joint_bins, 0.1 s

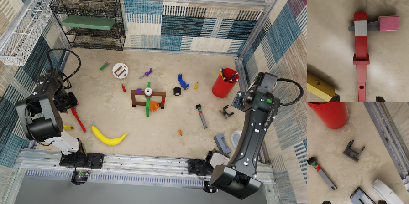R joints -23 59 73 -72 1 2, 219 -396 264, 47 -22 -85, -42 -91 0, 46. L joints 22 89 59 -61 0 -16, 235 403 76, -3 0 -100, 62 -79 -2, 35. Camera -184 -28 946, 49 1 -87, 6 -100 2

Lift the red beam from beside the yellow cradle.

128 128 128 128 128 128 129 128 127 122 134 128 127 103
